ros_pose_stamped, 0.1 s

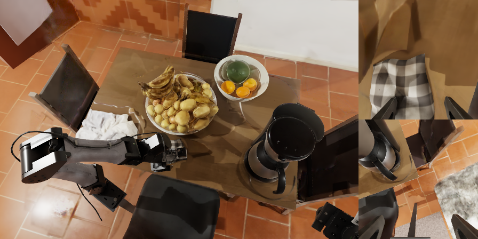R 277 -355 313, 47 0 -88, 0 -100 -1, 92. L 244 146 34, 43 -30 -85, -76 -63 -17, 65. Camera 21 -54 934, 38 26 -89, 57 -82 0
right_pose: {position: {x: 0.2771, y: -0.3546, z: 0.3134}, orientation: {x: -0.970, y: 0.001, z: -0.244, w: 0.002}}
right_gripper: {position: 0.0920}
left_pose: {position: {x: 0.2444, y: 0.1460, z: 0.0345}, orientation: {x: 0.861, y: -0.430, z: 0.269, w: 0.037}}
left_gripper: {position: 0.0649}

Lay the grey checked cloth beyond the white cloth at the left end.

right_pose: {position: {x: 0.2771, y: -0.3546, z: 0.3135}, orientation: {x: -0.970, y: 0.001, z: -0.244, w: 0.003}}
left_pose: {position: {x: 0.2288, y: 0.1364, z: 0.0325}, orientation: {x: 0.849, y: -0.461, z: 0.253, w: 0.049}}
left_gripper: {position: 0.0638}
